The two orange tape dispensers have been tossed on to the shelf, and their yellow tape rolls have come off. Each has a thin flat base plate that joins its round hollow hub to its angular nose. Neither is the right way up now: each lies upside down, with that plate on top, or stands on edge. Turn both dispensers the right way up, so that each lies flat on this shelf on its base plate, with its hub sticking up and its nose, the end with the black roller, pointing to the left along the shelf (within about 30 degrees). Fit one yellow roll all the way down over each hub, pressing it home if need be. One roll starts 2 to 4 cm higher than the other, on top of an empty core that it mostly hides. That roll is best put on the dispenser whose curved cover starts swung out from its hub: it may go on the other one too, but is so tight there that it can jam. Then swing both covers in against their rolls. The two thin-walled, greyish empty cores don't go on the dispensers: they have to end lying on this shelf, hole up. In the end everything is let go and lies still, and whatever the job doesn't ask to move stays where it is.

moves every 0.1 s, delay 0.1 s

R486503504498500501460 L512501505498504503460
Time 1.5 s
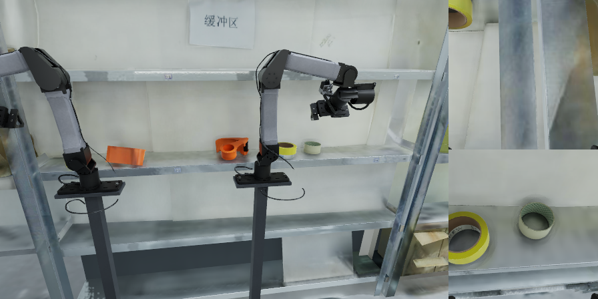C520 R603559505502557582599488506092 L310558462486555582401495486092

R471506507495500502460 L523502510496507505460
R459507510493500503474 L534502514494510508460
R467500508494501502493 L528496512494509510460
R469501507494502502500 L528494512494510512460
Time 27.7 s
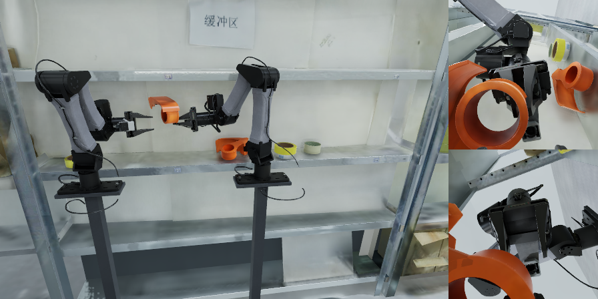C520 R446563504403506478513595470015 L429562495599499514503599485046

R500502501 L499499508502494499500
R500501501 L499500508502494499500
R500501502 L499500508501495499500
R499501502 L499500506501496499500
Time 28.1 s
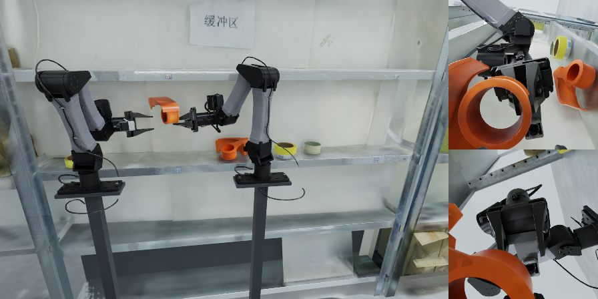C520 R446563504403506478513595470015 L429562496599498516504599486046

R499501502 L500500504501497500500
hold
R500500502
hold
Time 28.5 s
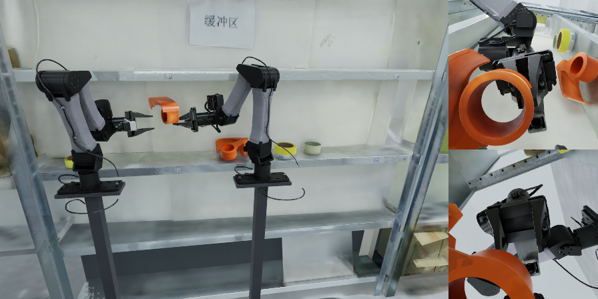C520 R446563504403506478513595470015 L429562497598498519505599488046

hold
L500501498
hold
hold
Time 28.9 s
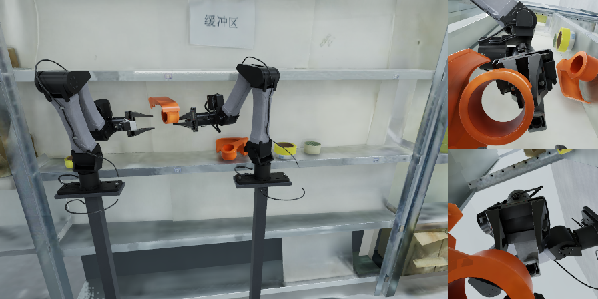C520 R446563505403506478513595470015 L429562497598498519505599488046

hold
hold
L508502500
L517502502501501500500
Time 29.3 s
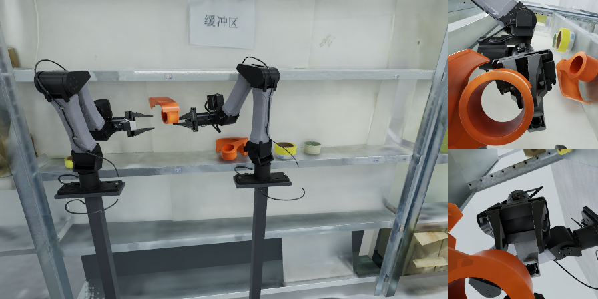C520 R446564505403506478513595470015 L429562497598498519505599487046

L520502504
L517500508
L514499512501497500500
L514498513500496500500
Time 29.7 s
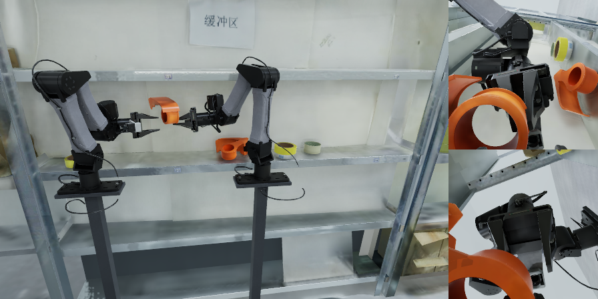C520 R446564505403507478513595470015 L436563495599498515504599487046

L509499512500497500500
L508499512500497500500
L508499511
L510498509
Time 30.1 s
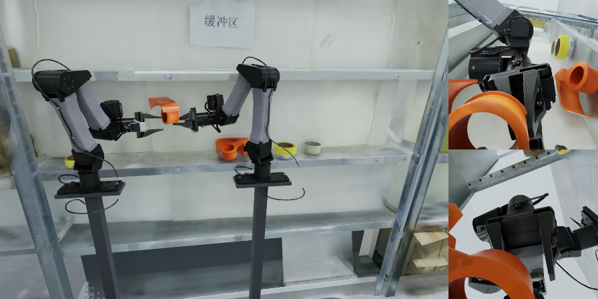C520 R446564505403507478513595470015 L439563497599498517504599487046

L510498509
L509498510
L509498510
L508498509
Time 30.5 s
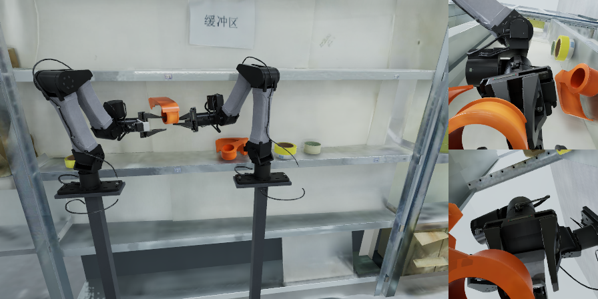C520 R446564505403507478513595470015 L442563497599499517504599487046

L505498508
L503497507
L501497507
L501497506
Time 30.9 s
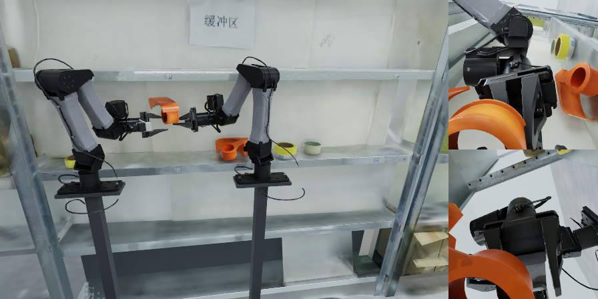C520 R446564505403507478513595470015 L443563498598499518504599486046

L501497506
L501496506
L501497504
L501497502
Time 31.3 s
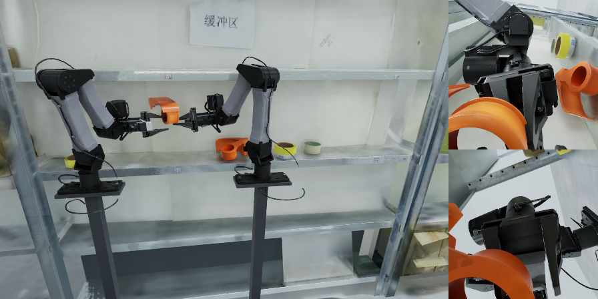C520 R446564505403507478513595470015 L443563499598499518504599486046

hold
hold
hold
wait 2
L500499500501500499460
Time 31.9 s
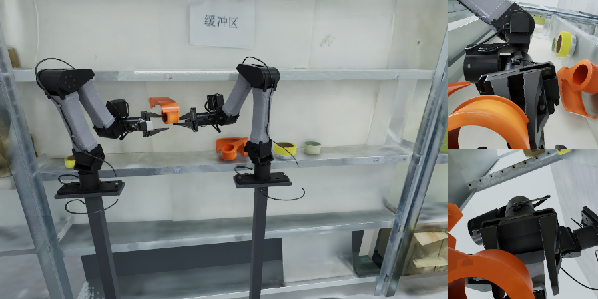C520 R446564505403507478513595470015 L443563500598499518504599486046

L500499500501500499460
L500499500501500499475
L500499499500500500487
L499499499500500500487
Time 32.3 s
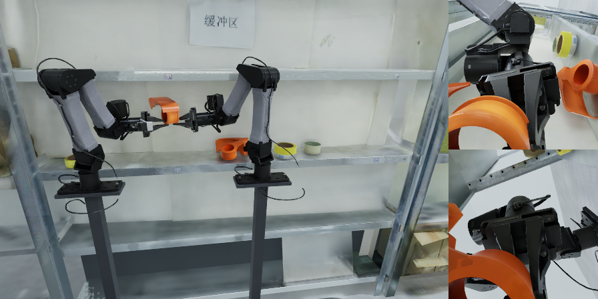C520 R446564505403507479513595470015 L444563500598498518504599487014

L499499499500500500487
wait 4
R499500500499500500532
R499500500499500500532
R500501501499500500524
R500502501
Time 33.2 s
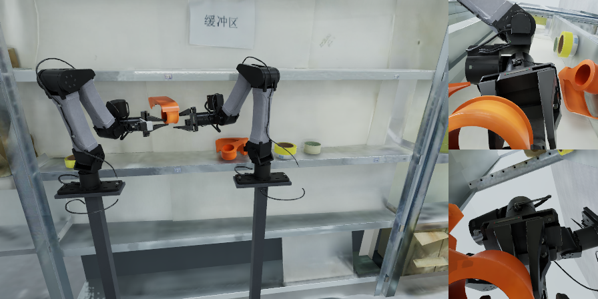C520 R446563505403506479512595471045 L444562500598498518504599488014

R500502500
R500503499
R500503500
R500503500
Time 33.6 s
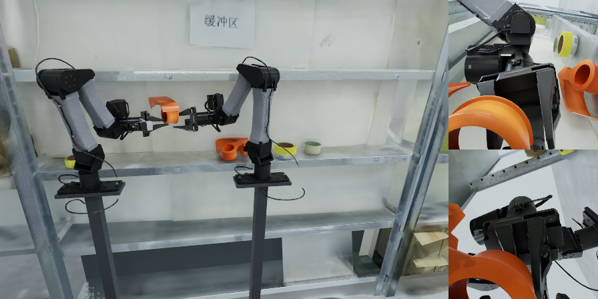C520 R446563505402506479512595471045 L444562500598498518504599488014

R507503501
R513502503
R519502503
R523502500
